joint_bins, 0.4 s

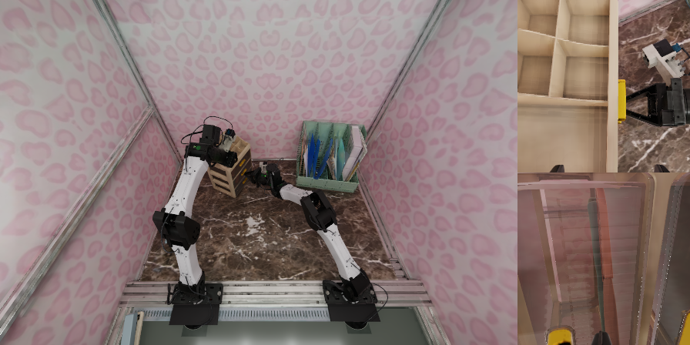R joints 32 148 109 26 -29 84, 542 126 113, 47 87 -18, -10 -15 -98, 0. L joints -11 112 126 -63 9 13, 487 180 300, 59 -29 -75, -45 -89 -2, 55. Camera -93 40 898, 63 2 -77, 0 -100 -2

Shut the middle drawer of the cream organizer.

121 110 88 155 117 124 90 127 126 125 126 125 126 147
